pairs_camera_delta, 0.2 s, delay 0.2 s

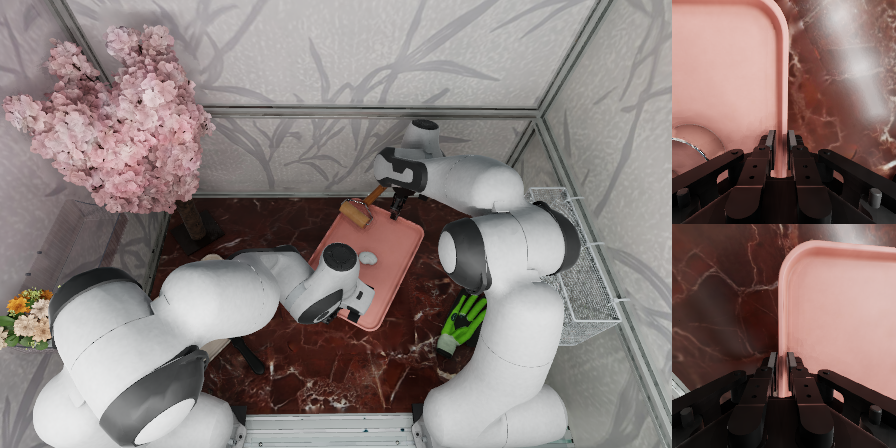R 188 -34 1216, -12 67 73, -45 62 -64, 9. L -4 235 1048, -4 52 85, -47 74 -47, 11. Camera 1124, 1 -54 -84

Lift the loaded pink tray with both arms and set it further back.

R: position x=+2 y=+10 z=+63 rotation rx=-0.8 ry=+0.1 rz=-1.1 grip=-9 | L: position x=+10 y=+8 z=+57 rotation rx=-0.9 ry=+0.6 rz=-1.4 grip=-11
